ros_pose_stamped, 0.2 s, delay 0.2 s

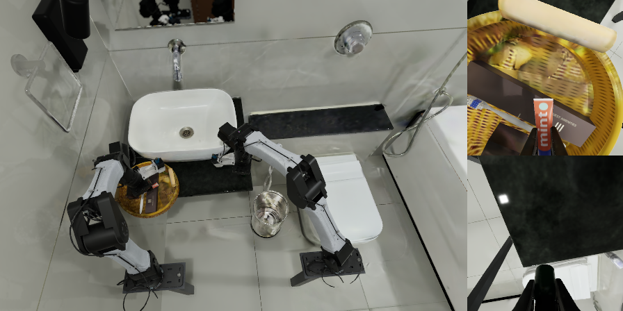R 354 -26 84, 2 0 -100, 98 -20 1, 22. L 312 340 84, 10 -21 -97, -84 -55 3, 13. Camera -116 21 986, 52 -2 -86, -7 -100 -2
right_pose: {position: {x: 0.3543, y: -0.0258, z: 0.0841}, orientation: {x: 0.773, y: 0.634, z: 0.007, w: 0.004}}
right_gripper: {position: 0.0216}
left_pose: {position: {x: 0.3117, y: 0.3399, z: 0.0845}, orientation: {x: 0.875, y: -0.470, z: 0.095, w: 0.066}}
left_gripper: {position: 0.0134}

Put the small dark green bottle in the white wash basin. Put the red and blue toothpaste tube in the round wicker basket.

right_pose: {position: {x: 0.3499, y: -0.0065, z: 0.0409}, orientation: {x: 0.761, y: 0.648, z: -0.006, w: 0.003}}
right_gripper: {position: 0.0166}
left_pose: {position: {x: 0.3166, y: 0.3414, z: 0.0915}, orientation: {x: 0.869, y: -0.478, z: 0.109, w: 0.063}}
left_gripper: {position: 0.0086}
